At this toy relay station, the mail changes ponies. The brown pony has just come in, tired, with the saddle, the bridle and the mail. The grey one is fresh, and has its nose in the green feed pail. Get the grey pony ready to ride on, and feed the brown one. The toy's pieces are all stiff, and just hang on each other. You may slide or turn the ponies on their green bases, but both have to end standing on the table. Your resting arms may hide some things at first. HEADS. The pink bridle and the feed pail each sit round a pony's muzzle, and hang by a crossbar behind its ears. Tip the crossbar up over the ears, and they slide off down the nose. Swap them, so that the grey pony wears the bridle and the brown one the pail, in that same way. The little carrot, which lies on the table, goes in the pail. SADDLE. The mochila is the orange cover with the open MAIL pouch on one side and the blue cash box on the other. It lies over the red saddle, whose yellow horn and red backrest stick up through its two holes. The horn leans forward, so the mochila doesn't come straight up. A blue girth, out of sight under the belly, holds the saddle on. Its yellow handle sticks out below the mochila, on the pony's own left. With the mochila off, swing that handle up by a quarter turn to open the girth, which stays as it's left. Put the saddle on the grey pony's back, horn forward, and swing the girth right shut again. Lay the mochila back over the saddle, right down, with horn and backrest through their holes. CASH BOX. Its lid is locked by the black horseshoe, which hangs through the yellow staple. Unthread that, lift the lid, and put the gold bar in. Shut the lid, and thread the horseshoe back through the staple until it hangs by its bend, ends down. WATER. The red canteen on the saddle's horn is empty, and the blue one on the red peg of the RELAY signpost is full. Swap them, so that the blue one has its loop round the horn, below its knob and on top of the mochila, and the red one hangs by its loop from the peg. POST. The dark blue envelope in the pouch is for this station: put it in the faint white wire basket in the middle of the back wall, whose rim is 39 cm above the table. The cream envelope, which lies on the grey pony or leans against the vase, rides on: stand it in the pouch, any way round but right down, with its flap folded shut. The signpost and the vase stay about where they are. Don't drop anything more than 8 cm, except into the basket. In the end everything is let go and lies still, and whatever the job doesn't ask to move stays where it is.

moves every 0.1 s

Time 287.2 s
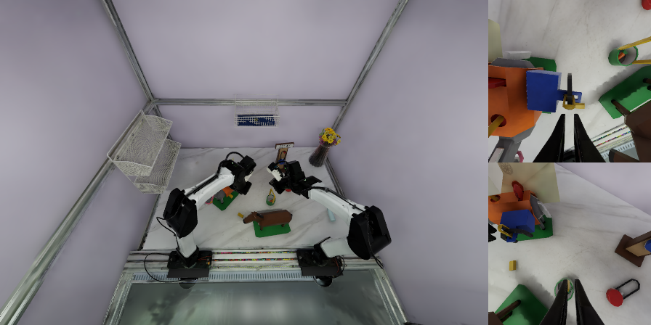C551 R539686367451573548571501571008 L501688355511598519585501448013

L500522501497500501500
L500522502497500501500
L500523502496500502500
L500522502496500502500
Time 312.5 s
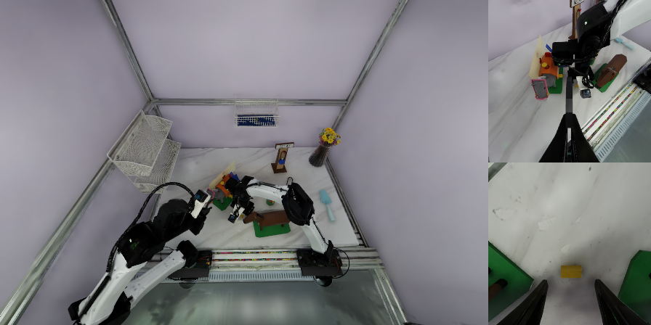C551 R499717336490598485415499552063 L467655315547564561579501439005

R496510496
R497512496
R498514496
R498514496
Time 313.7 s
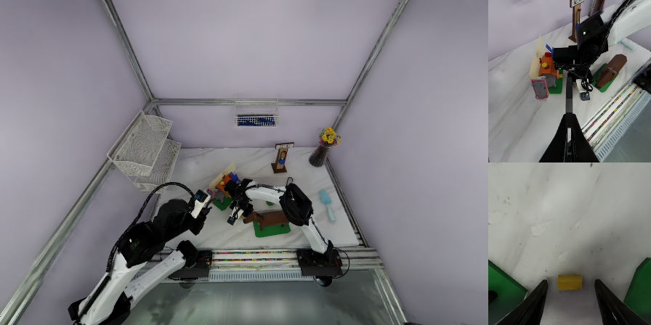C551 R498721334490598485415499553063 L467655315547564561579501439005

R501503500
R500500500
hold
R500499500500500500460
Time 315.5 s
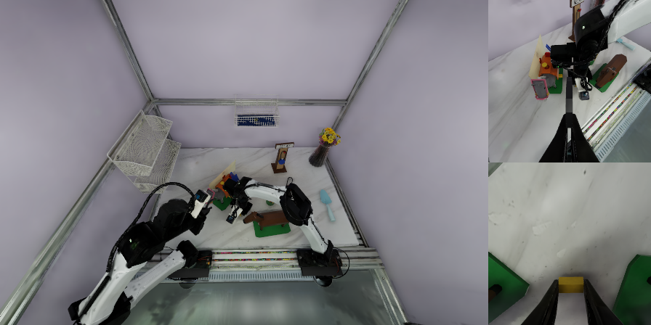C551 R497717335490598485415500553032 L467655315547564561579501439005

R502458504500505502490
R499447508500512504490
R496439511501519505490
R496437513501524506490
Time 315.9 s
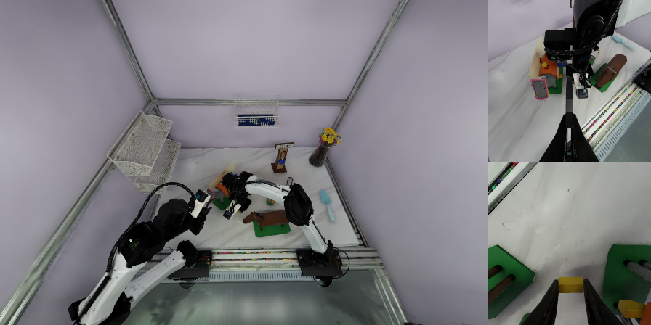C551 R495706337486598486421498561032 L467655315547564561579501439005

R498439514500527506490
R501445514499528506490
R502450514498529506490
R502454513498529507490
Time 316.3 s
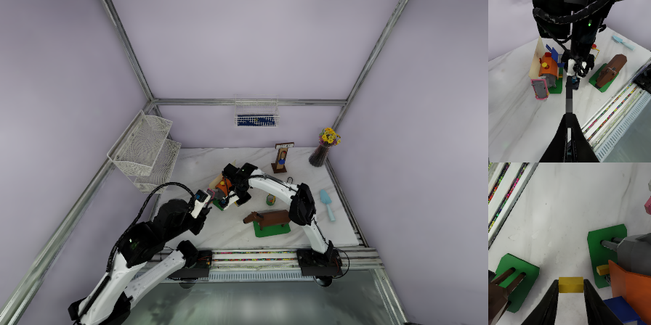C551 R493694341479597490439495579032 L467655315547564561579501439005

R502454513499529508490
R501455515500529509490
R499454517501530510490
R500459518501530510490
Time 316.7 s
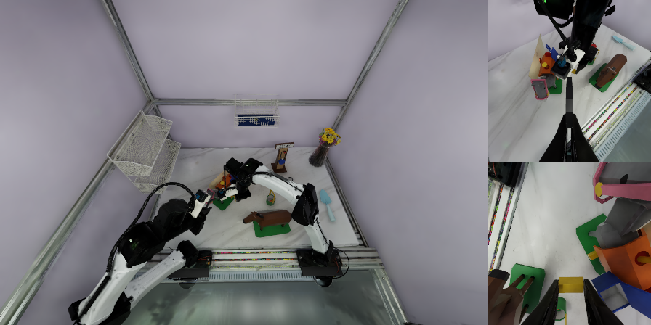C551 R493686344473596495463494593032 L467655315547564561579501439005

R502463518501530510490
R502466519502530511490
R502468521503530511490
R501471524503530511490
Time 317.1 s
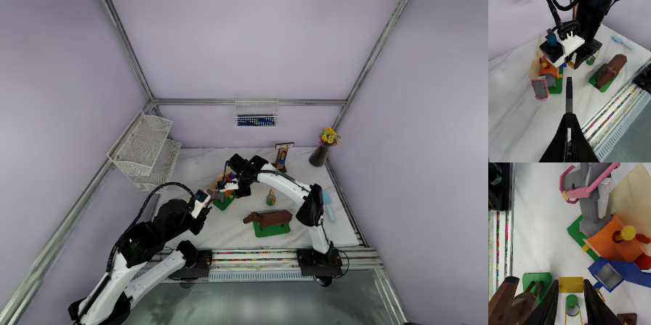C551 R494680346467594500489496599032 L467655315547564561579501439005

R500474526503530512490
R501478528504530512490
R502480528504530512490
R501482530505530513490
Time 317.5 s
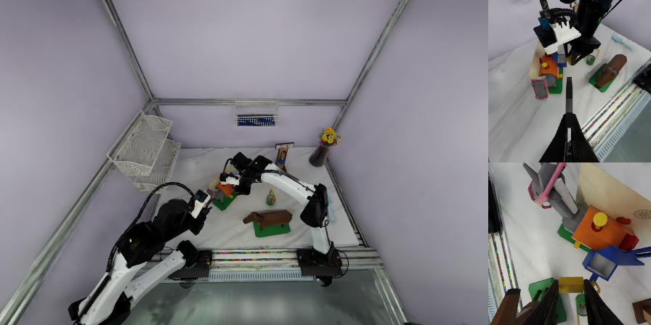C551 R495679350464593508516498599032 L467655315547564561579501439005

R500483532506530514490
R500489536506531514490
R500492538506531514490
R498489533507523512490
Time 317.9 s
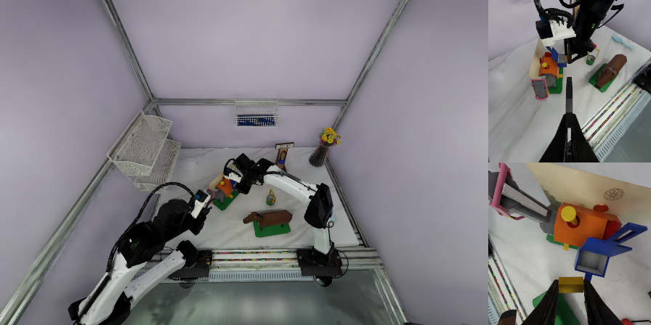C551 R496683356463591516542501591032 L467655315547564561579501439005

R497489529507518511490
R495488526508514510490
R496491524508512509490
R497492523507511508490
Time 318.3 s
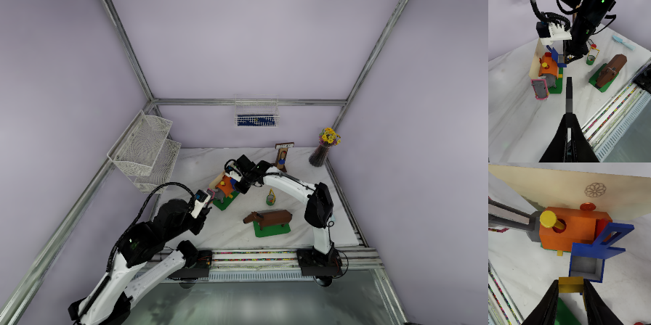C551 R495686359461590521552503585032 L467655315547564561579501439005

R498491522507509507490
R498490522507509507490
R499492521507508506490
R500495520506508505490
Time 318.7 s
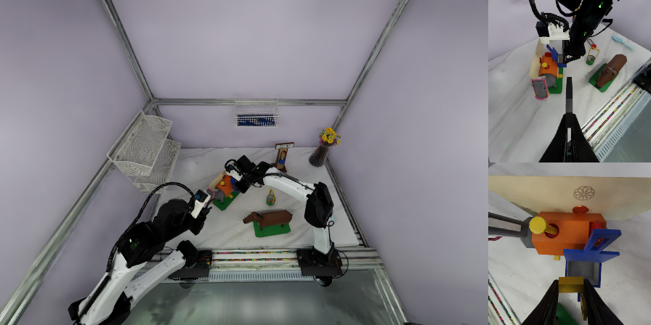C551 R495687361460589524557504582032 L467655315547564561579501439005

R500496519506507505490
R500494518506506504490
R500493517506505504490
R499490516506504504490
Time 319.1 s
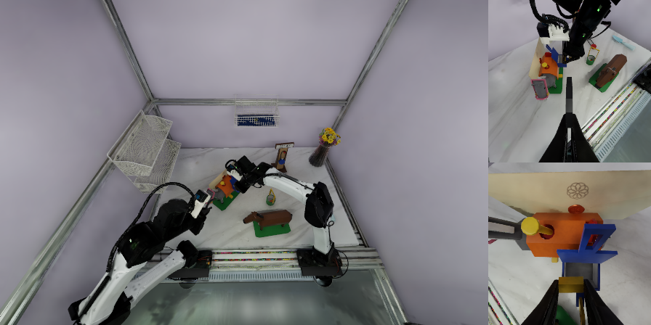C551 R495688362460588525559504581032 L467655315547564561579501439005

R499490516506504504490
R499491515506503503490
R499491515506503503490
R499491513506503503490
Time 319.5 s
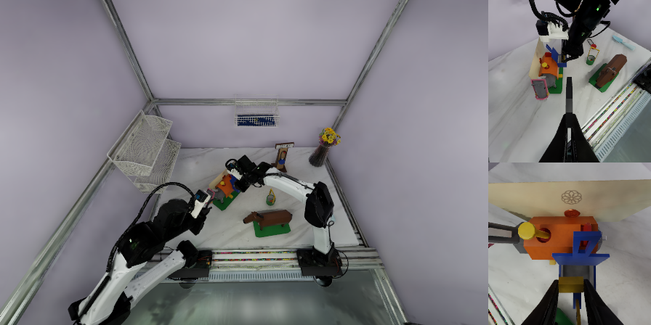C551 R495688364460587527560503580032 L467655315547564561579501439005

R499493509504502503490
R499495504503501502490
R500496501
R500495499
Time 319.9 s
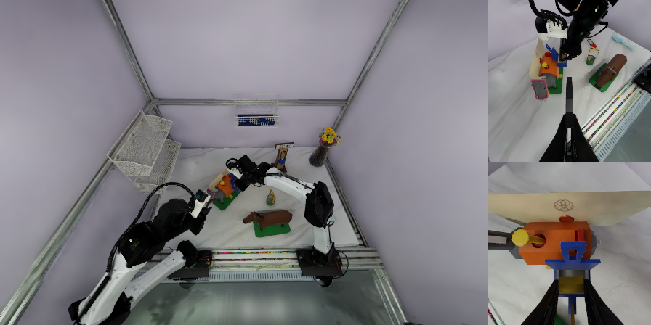C551 R494687366459586530562501579032 L467655315547564561579501439005

R500495499
R500495499
R500495499
R500496498
R500497499
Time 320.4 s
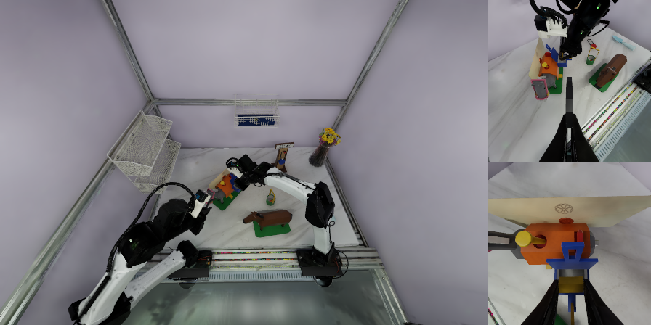C551 R494686366458585531562501579032 L467655315547564561579501439005

R500499499
hold
R500502499
R500502499
R500502499
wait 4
R500504500498499497490
R500507501496499496490
